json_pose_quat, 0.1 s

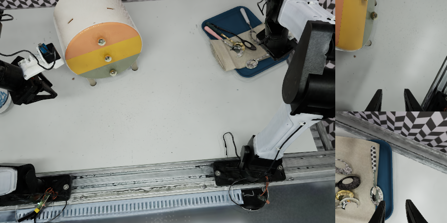R 342 -445 109, 15 -39 -91, -92 -40 2, 32. L 224 217 185, 19 -39 -90, -89 -46 1, 31. Camera -109 -67 713, 42 -3 -91, -9 -100 -1
{"right": {"position": [0.342, -0.445, 0.109], "rotation": [0.125, 0.817, -0.534, 0.177], "gripper": 0.032}, "left": {"position": [0.224, 0.217, 0.185], "rotation": [0.120, 0.834, -0.505, 0.185], "gripper": 0.031}}

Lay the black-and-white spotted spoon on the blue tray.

{"right": {"position": [0.336, -0.443, 0.117], "rotation": [0.124, 0.814, -0.539, 0.179]}, "left": {"gripper": 0.030}}
